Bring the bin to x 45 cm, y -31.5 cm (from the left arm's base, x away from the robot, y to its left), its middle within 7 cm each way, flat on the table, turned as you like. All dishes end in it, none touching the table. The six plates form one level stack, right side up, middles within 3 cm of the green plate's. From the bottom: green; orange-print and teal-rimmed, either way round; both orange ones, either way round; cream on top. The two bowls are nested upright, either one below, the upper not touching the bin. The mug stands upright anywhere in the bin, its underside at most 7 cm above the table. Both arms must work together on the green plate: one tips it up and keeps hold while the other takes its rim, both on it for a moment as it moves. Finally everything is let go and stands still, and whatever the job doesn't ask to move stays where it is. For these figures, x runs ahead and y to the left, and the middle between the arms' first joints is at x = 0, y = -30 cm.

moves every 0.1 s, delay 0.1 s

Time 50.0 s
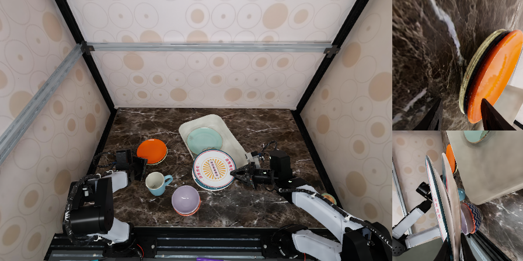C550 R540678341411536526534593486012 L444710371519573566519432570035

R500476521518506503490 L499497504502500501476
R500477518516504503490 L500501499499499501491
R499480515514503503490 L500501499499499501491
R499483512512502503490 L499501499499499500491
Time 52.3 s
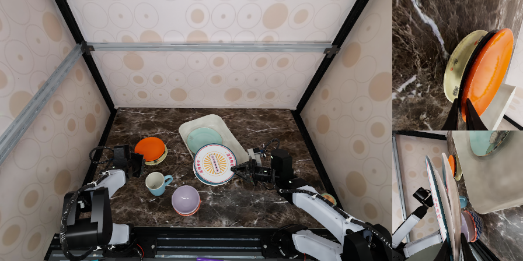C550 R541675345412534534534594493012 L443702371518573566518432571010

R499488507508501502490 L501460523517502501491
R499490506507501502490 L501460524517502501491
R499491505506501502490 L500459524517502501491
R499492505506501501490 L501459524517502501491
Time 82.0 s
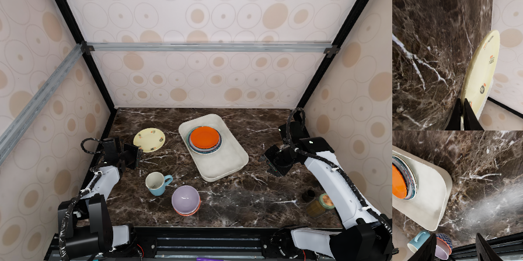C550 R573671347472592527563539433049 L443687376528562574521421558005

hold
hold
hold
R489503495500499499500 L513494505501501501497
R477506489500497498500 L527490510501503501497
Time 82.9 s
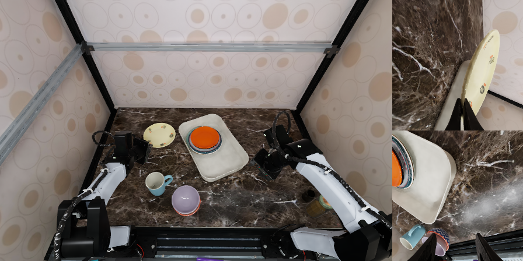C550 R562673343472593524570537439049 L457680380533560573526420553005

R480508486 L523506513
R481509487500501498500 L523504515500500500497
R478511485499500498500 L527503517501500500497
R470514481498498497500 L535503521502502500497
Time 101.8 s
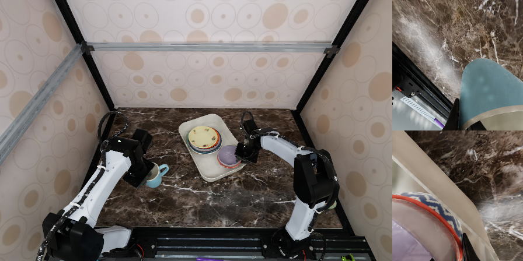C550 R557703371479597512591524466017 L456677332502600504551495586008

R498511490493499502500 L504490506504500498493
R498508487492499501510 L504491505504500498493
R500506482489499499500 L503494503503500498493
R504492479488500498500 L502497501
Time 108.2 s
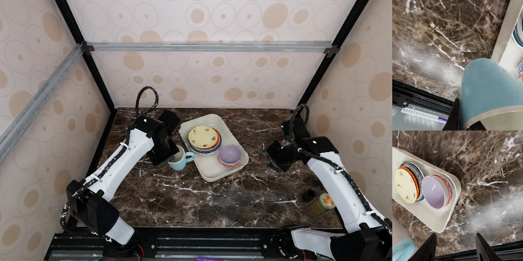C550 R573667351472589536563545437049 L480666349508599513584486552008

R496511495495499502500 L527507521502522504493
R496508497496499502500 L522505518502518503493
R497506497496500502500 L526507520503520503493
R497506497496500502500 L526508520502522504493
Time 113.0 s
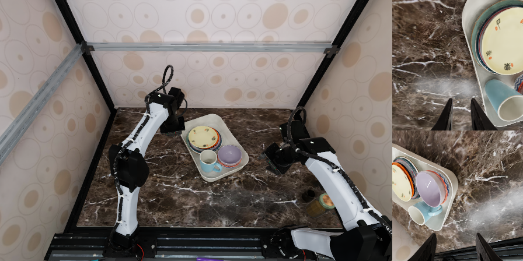C550 R572670349470590531562543435049 L483672387509598519599489512023

L486498502
L486498503501498501500
L485499502500497501500
L485500501500497502500
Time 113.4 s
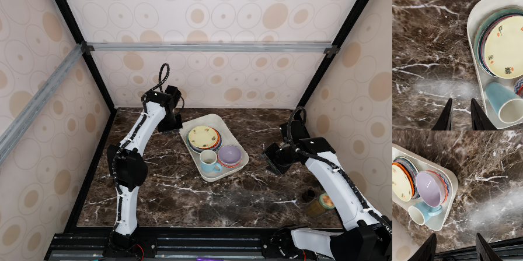C550 R572670349470590531562543435049 L480671389508597521598488515023

L488500500
L491500499
L493500499
L493500499
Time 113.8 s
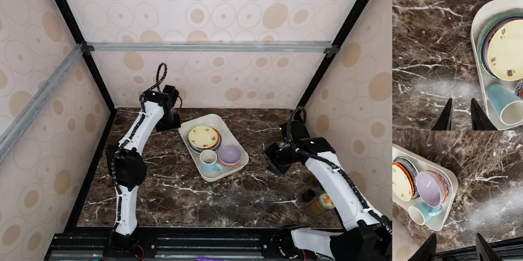C550 R572670349470590531562543435049 L479671390508597521598488516023

L493500499
L493500499
L493500499
L493500499
L494500498
L496501498
L498502498
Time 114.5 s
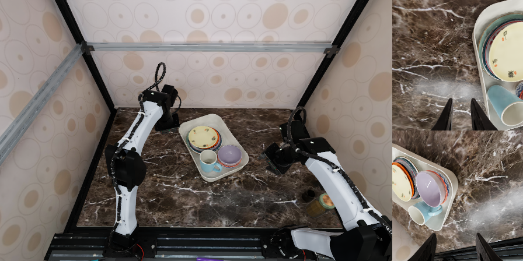C550 R572670349470590531562543435049 L477671390507597522598489517023

L499504498
L499505498
L499505498
L499505498
L499505498
L499504498
L500503499
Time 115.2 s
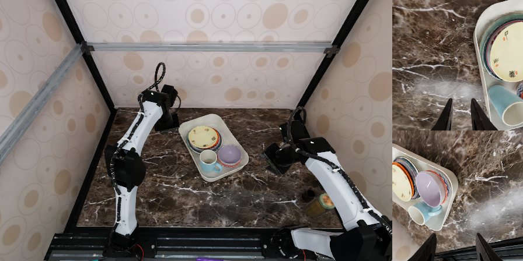C550 R572670349470590531562543435049 L477671390507597522598490517023

hold
hold
hold
hold
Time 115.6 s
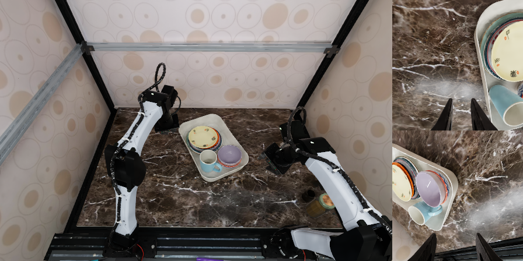C550 R572670349470590531562543435049 L477671390506597521598490517023

hold
hold
hold
hold
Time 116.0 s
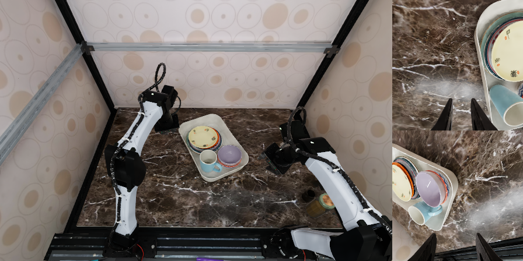C550 R572670349470590531562543435049 L477671389506598521598490517023

hold
hold
hold
hold
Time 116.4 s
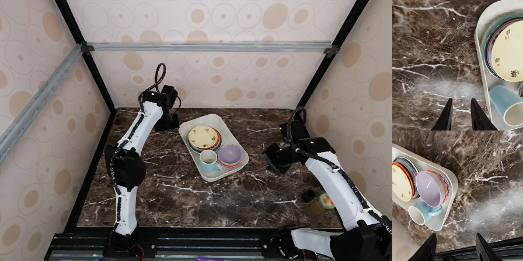C550 R572670349470590531562543435049 L477671389506598521598490517023

hold
hold
hold
hold
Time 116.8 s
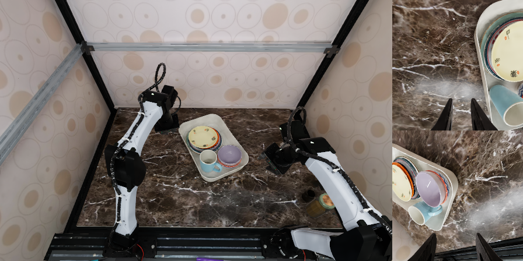C550 R572670349470590531562543435049 L477671390506598521598490517023

done
